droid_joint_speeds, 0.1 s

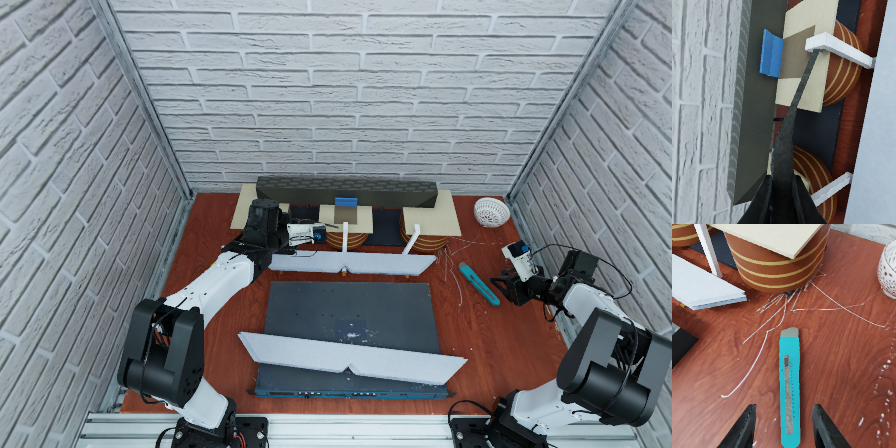R joints -31 88 49 -24 -42 -50, 343 -378 105, 65 39 -66, 50 -86 -2, 41. L joints -15 91 62 -4 7 76, 446 160 192, 77 -35 -53, -59 -10 -80, 16. Camera -118 64 890, 63 -1 -78, 0 -100 1

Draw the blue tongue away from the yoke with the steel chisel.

[0.00, 0.00, 0.00, 0.00, 0.00, 0.00, 0.55, -0.07, 0.38, -0.03, 0.78, -0.19, 0.36, 1.00]
